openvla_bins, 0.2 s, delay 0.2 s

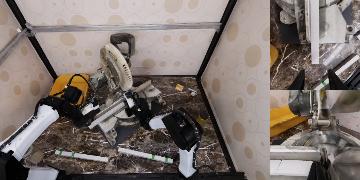R -58 79 938, -61 -34 71, 76 -50 42, 0. L -254 161 795, 24 46 86, 65 58 -49, 44. Camera 882, -1 -64 -77

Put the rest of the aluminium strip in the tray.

127 128 127 128 128 128 0 128 128 128 128 128 128 115
